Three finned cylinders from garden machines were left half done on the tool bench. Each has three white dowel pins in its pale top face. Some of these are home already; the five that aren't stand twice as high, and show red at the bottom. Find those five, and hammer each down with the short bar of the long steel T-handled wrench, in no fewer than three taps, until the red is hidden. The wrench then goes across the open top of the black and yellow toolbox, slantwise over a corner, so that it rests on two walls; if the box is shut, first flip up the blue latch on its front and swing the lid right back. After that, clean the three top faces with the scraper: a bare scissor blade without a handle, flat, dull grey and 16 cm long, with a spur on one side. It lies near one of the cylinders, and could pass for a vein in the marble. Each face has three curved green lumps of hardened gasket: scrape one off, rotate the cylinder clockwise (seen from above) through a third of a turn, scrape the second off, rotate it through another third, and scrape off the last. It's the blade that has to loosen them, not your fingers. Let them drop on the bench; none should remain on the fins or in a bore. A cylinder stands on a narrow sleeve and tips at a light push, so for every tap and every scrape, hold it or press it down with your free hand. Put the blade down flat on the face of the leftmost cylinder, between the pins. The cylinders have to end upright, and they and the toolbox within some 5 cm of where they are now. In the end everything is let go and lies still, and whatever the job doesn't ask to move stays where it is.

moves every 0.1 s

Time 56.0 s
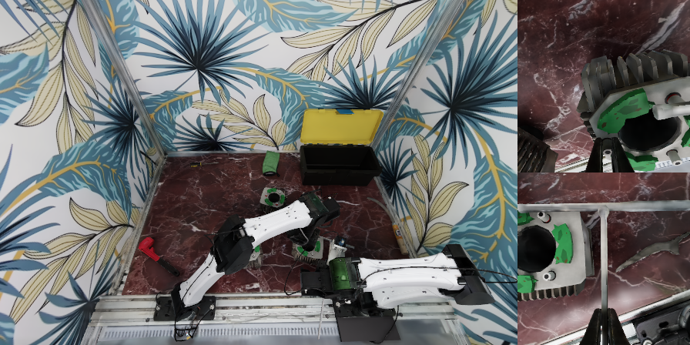C551 R557692304518587546595498468007 L536694327498600498590501456007

R499497498499499503494 L500502499
R492486500499501511494 L500502499
R491486500499501511494 L500502499
R492489499499500508494 L500502499
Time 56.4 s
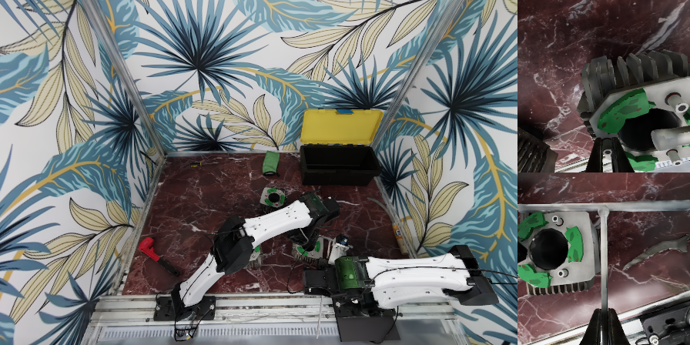C551 R555689304510588547594507468007 L536694327498600498590501456007

R506509496498498494494 L500502499
R515523494497497485494 L500502499
R517524494497497484494 L500502499
R514518495497498488494 L500502499
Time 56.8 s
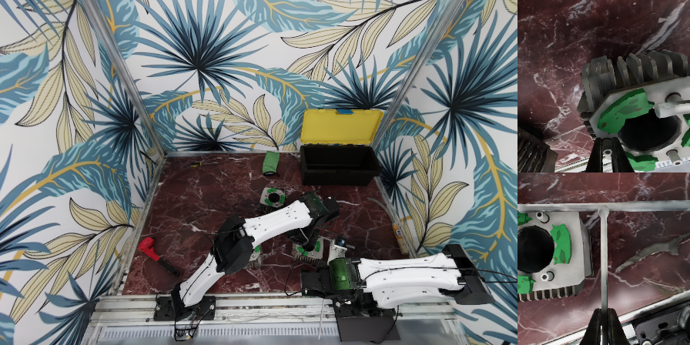C551 R557693304518587547595498468007 L536694327498600498590501456007

R507509496498498495494 L500502499
R499498497498500503494 L500502499
R491488499498501510494 L500502499
R487480500498501515494 L500502499
